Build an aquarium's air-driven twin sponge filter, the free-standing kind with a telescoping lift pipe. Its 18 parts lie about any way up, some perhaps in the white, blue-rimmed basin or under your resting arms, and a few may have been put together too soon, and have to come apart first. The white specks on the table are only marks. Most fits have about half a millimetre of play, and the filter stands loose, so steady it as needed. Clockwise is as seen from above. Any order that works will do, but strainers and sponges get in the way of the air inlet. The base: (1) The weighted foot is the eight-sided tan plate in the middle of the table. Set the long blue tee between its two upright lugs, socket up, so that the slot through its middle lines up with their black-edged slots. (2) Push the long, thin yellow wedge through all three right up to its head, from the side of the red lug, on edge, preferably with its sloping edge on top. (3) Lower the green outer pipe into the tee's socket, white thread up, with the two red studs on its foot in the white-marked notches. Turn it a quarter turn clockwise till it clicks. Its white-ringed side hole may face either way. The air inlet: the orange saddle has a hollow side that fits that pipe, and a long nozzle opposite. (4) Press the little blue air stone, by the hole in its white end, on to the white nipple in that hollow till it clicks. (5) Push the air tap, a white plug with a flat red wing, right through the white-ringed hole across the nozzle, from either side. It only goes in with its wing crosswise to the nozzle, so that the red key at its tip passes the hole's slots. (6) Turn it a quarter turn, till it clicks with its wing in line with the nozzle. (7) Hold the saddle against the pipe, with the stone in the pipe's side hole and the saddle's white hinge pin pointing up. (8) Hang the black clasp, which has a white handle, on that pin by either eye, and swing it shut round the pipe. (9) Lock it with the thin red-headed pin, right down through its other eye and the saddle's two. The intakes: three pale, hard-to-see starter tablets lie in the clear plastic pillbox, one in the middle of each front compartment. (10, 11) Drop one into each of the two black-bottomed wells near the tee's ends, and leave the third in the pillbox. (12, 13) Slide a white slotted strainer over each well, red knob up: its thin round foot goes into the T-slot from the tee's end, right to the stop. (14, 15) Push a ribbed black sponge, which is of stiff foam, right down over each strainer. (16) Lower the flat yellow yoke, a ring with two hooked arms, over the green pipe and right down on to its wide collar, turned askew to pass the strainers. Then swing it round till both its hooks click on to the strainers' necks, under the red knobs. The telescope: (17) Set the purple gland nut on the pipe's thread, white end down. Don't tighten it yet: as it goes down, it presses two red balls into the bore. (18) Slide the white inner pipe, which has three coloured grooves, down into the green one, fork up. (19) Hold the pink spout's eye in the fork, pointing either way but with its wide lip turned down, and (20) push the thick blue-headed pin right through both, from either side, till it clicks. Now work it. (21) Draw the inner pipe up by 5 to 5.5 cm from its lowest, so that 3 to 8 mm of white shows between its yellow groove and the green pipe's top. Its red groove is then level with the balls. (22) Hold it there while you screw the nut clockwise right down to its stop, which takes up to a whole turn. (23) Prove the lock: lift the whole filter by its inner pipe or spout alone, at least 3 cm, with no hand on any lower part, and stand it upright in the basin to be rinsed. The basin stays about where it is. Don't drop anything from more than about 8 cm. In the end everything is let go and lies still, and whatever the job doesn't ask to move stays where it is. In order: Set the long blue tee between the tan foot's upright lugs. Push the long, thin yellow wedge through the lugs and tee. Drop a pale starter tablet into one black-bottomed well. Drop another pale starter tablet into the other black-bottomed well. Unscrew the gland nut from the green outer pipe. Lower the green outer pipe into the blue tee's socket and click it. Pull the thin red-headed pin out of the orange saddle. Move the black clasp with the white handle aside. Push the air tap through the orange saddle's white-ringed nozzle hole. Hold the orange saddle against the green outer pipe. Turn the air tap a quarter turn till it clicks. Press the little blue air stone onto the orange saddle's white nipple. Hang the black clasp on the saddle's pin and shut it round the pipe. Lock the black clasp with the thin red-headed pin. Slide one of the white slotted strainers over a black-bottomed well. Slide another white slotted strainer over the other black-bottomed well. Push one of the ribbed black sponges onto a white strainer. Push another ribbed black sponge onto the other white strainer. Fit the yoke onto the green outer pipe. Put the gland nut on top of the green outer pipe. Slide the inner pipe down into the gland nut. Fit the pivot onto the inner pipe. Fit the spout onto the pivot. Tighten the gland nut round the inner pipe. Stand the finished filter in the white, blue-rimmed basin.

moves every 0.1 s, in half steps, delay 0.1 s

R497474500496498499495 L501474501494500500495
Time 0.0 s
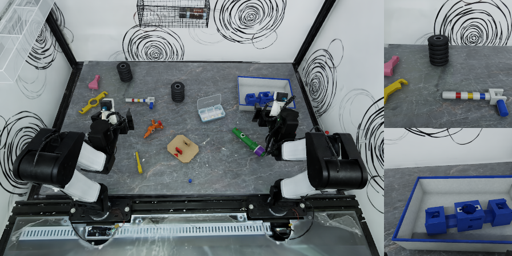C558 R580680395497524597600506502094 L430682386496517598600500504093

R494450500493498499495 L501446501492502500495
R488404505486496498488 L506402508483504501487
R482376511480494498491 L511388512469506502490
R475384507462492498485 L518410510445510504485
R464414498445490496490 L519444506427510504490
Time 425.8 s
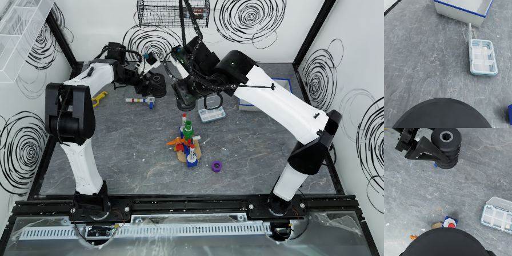C558 R498637369465577553582498557061 L473671408580553527535494407061

R525494445513520506500 L549448439512520495500
R523502456513522509500 L549450436514522494500
R522518461512522511500 L549452434514522494500
R523538448512522511500 L555452426512524492500
R516524458511518512500 L546454437511520494500
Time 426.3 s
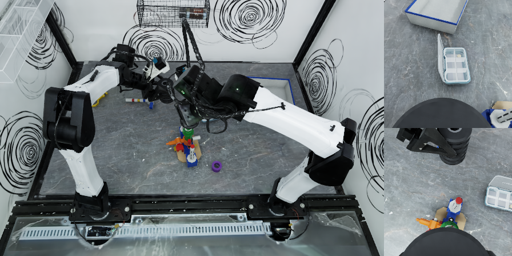C558 R500643354467576556585498553061 L484666397584551517523495403061

R514528475512518514500 L548452438512522492500
R514538488512518514500 L546456434512522492500
R518558486510518509500 L553458426511524491500
R512546487510514509500 L546460434511522491500
R508526500510512509500 L539460441511522491500
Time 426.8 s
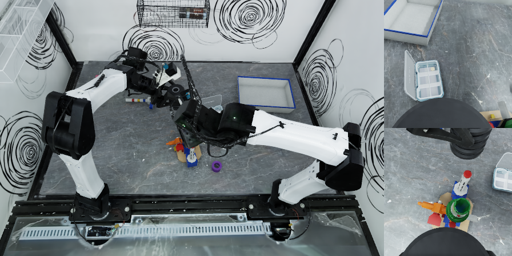C558 R502655346469576557587498549061 L495663386587549507510496401061

R507508507512512511500 L531466450511520491500
R510504509510510509500 L527470452511520491500
R512504508510508507500 L524470455511518491500
R513504506510508504500 L520470459511516491500
R512502508510506504500 L515472465510512492500
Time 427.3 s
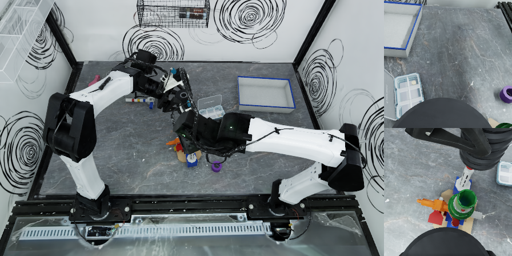C558 R502659346468575559588500547061 L501662380588547499501496400061

R512498505510506504500 L508478473511510494500
R513496506509506502500 L503484476511508494500
R513492506509506502500 L502488480511508494500
R513490506509506502500 L502490483512508492500
R513490506509506502500 L502486486512506492500
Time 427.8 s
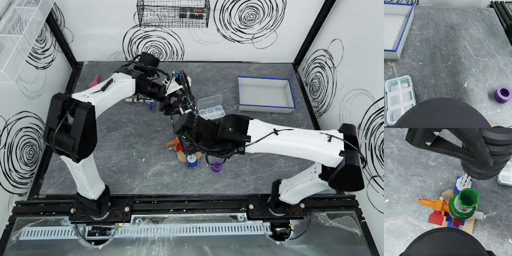C558 R502660346468574559588500547061 L502663378588547496498496400061

R513490506509506502500 L502486486511506494500
R512492505509506502500 L501488487510504495500
R509496505506504503500 L501488487510504495500
R504500504 L499488486508504497500
L498488487510504498500
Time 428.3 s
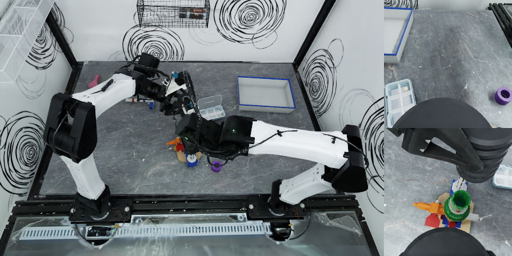C558 R503658347469572562589500545061 L502663378589545496497497400061

L499488489507502498500
L500488494507502498500
L500490497
L500490503
L500494503
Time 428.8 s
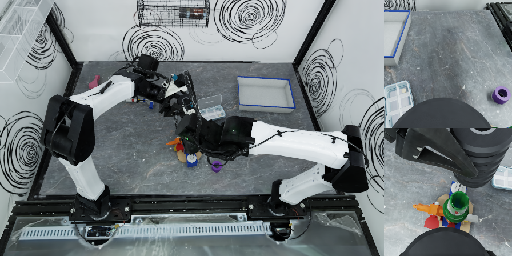C558 R503658347469571563589500545061 L502662376589545496495500400061

L500496503
hold
hold
R503504497497500497500 L496498502499500507500
R504508496 L492498500496500513500
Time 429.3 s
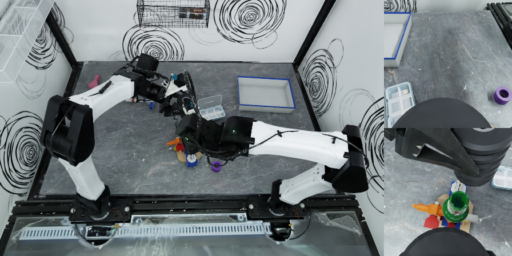C558 R503658347469571563589500545061 L502661376589545496495501400061

R504508496 L487498499494498522500
R504508496 L485502502493498526500
R504506496 L487512499491498522500
R504504496 L490522496491498516500
R504504496 L493528496489498512500
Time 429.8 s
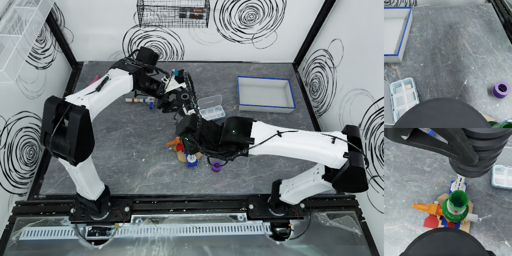C558 R503659347469571563590500544061 L500658376586551496495501400061

R501504496 L496526499491498510500
R501504496 L497524500492498509500
R500502497 L499522501493498507500
L500520503495500506500
L500516503495500503500
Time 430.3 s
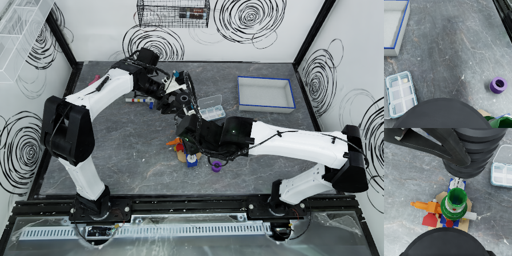C558 R504659347470572562590499544062 L500660376584554496496499400061

L500510503
hold
L500494503
L500494503
L500496503
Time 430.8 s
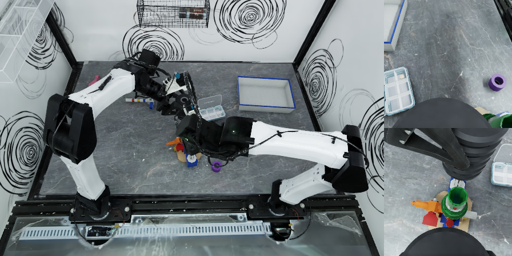C558 R504659347470572562590500544062 L500662376583555495496497400061

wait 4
R500502500 L500502500
R500506500 L500504500
R500512500 L501510499
R499516501 L501516499
R497516500 L499520501
R496514502 L496524502499498501500
R496516502 L497528500
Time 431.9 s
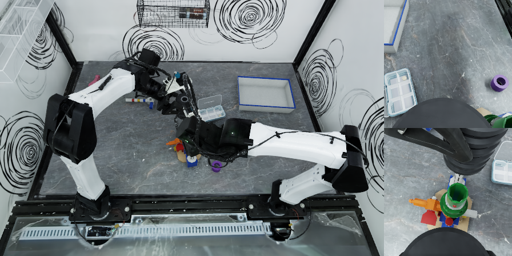C558 R504662346470573562589499545062 L500662376584555495495498400061

R496514502 L499528499
R496514502 L499530499
R496514502 L499530499
R496510502 L499528499
R496506502 L499522499
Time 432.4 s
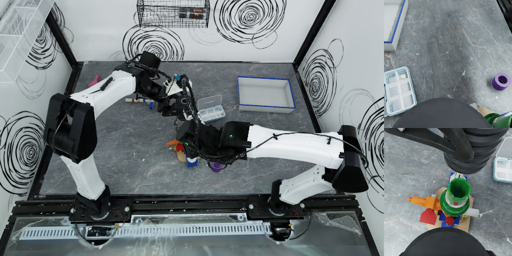C558 R504665346470573562589499545062 L500664376584555495495498400061

R496502502 L497518497
R496502502 L497516497
L497516497
L497516497
L497514497
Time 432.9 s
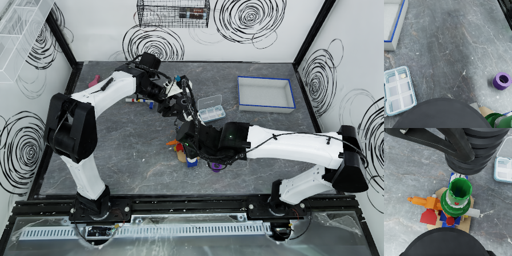C558 R504665346470573562589499545062 L500666376584555495495498400061

L499510499
L499504501
hold
hold
R501508501 L500508500
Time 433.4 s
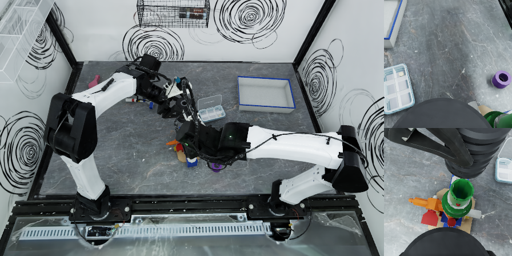C558 R504665346469572562589500545062 L500667376583555495496498400061

R500514500 L500514500
R500524500 L500522500
R499526501 L500528500
R497530500 L501532501
R497532503 L501532501
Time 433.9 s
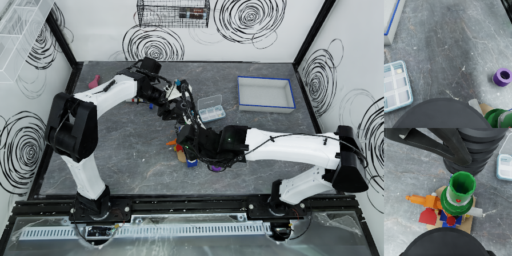C558 R504669346469572562589500545062 L500671376583555495496497400061

R497534503 L501534501
R497534503 L500534500
R497536503 L500536500
R497538503 L500536500
R497540503 L500538500
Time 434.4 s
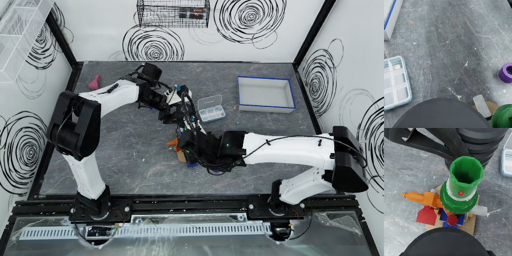C558 R504675346469572562589500545062 L500677376583555496496498400061

R499540501 L499538499
R499528501 L499526499
R499526501 L499522499
R497524503 L499522499
R499528501 L499522499
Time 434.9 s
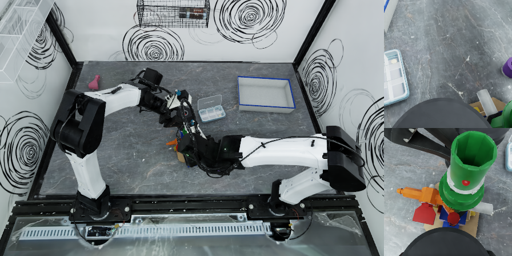C558 R504680346468572562589501545062 L500682376583555495496498400061

R499522501 L499518499
R499520501 L499516499
R499520501 L499516499
R499524501 L499518499
R499524501 L499518499
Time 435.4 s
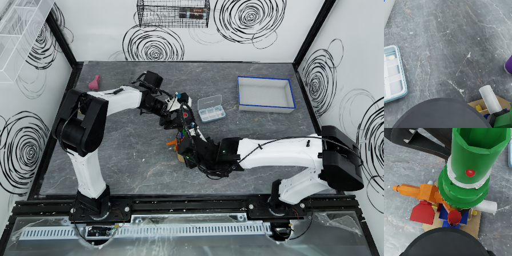C558 R504683346469572562589501545062 L500686376583555495496498400061

R499518501 L499512499
R499512501 L499506499
R499508501
R499508501
R501508501
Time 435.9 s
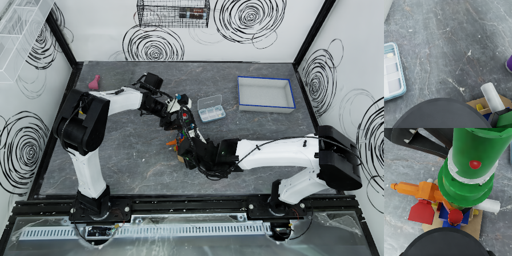C558 R504684346469572562589501545062 L500687376583555495496498400061

R501506501
R501504501
R501504501
R501504501
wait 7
R501502501500502497515 L499500499499500499514
R501504501500502497515 L499500499499500499510
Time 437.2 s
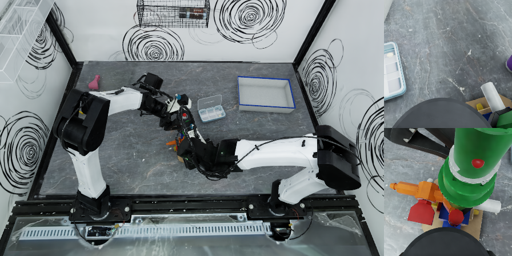C558 R504685347469572562590500545066 L500687376583555495496498400065

R501500499499502499511 L501500499499500499505
R500488500
R500484500 L504498498
R499484501 L504498498
R497484500 L504498498
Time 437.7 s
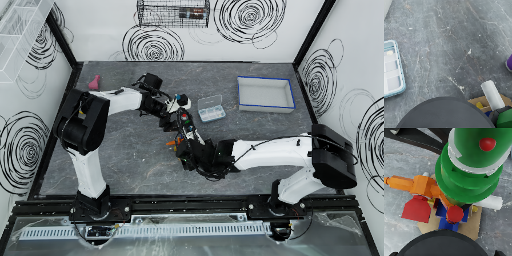C558 R504687346472574561590498544076 L500687376583555495496497400071

R508476491501500501500 L487490494497502500500
R520470480501500496500 L471484487493502502500
R529458464 L450470490493500502500
R534454453500500494500 L433452497
R531450450491498498496 L425442508506496505500
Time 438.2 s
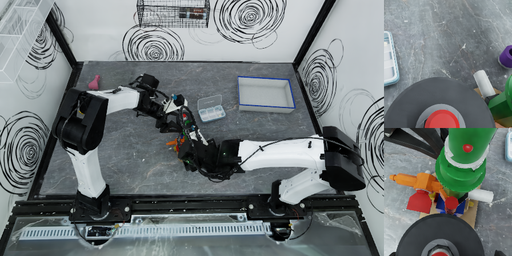C558 R506680342470573561589498545076 L493688375582556492498489401071

R528450450484498499500 L423434517512494508500
R520462469475498504487 L422448524512488514500
R510478480468494506489 L417470530510482519500
R505490488462492509494 L413490534507478525500
R501494496464490513492 L410500537507476528500
